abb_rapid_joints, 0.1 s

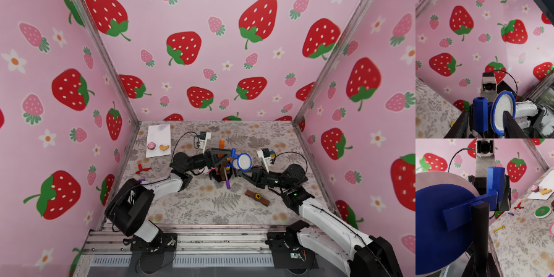R joints 24 53 24 34 -55 49, 200 -72 277, 21 98 5, 70 -11 -71, 11. L joints -34 89 42 71 46 -63, 265 -18 320, 12 -95 29, -72 11 68, 39. Camera -118 62 886, 63 0 -78, -1 -100 -1
T_ROB_R: MoveAbsJ [23.6,53.0,24.1,33.9,-55.1,48.6], vmax, fine, tool0;
T_ROB_R: g_MoveTo 11.2;
T_ROB_L: MoveAbsJ [-33.6,88.9,42.2,70.8,46.1,-63.4], vmax, fine, tool0;
T_ROB_L: g_MoveTo 39.4;

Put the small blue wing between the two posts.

T_ROB_R: MoveAbsJ [23.5,51.4,23.2,36.0,-53.3,49.3], vmax, fine, tool0;
T_ROB_R: g_MoveTo 0.0;
T_ROB_L: g_MoveTo 38.6;
